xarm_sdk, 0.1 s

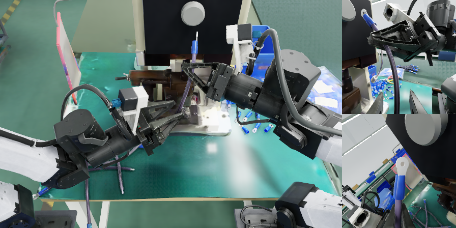R 196 -64 345, 50 86 6, 70 -37 -61, 6. L 152 -34 268, 41 -88 23, -90 -42 -3, 34. Camera -252 -15 708, 67 -2 -74, -2 -100 2
right.set_servo_cartesian([196.3, -64.0, 345.3, -84.2, -52.3, -34.8])
right.set_gripper_position(57)
left.set_servo_cartesian([151.9, -34.0, 268.4, -8.1, -76.8, 123.0])
left.set_gripper_position(311)

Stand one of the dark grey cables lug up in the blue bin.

right.set_servo_cartesian([200.9, -92.3, 349.3, -86.0, -53.3, -37.8])
right.set_gripper_position(0)
left.set_servo_cartesian([141.2, -8.0, 252.3, -7.9, -78.2, 123.2])
left.set_gripper_position(313)
